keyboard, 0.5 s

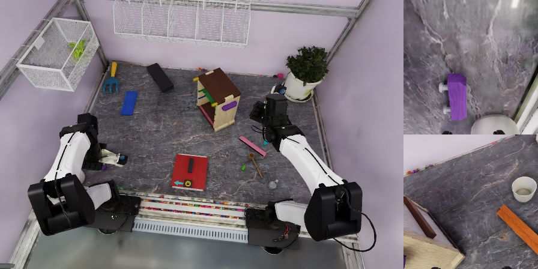R 248 689 522, 1 55 84, 92 32 -22, 42. L -390 812 327, -21 98 -3, -3 -4 -100, 28. Camera 888, 2 87 50, 100 -2 0

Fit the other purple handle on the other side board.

L> d1 s2
